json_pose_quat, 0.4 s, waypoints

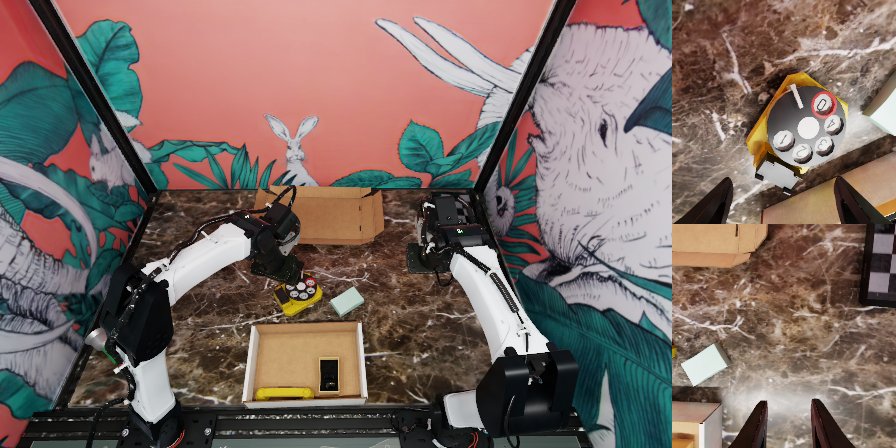R 321 -265 183, 42 5 -91, 4 -100 -3, 29. L 332 68 103, 14 -16 -98, -38 -92 9, 75. Camera -126 -58 870, 64 -1 -77, -1 -100 0
{"right": {"position": [0.321, -0.265, 0.183], "rotation": [0.020, -0.977, -0.016, -0.214], "gripper": 0.029}, "left": {"position": [0.332, 0.068, 0.103], "rotation": [0.064, 0.976, -0.190, 0.085], "gripper": 0.075}}

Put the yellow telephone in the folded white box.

{"right": {"position": [0.330, -0.270, 0.193], "rotation": [0.019, -0.962, -0.087, -0.257], "gripper": 0.028}, "left": {"position": [0.316, 0.073, 0.119], "rotation": [0.028, 0.935, -0.350, 0.049], "gripper": 0.076}}
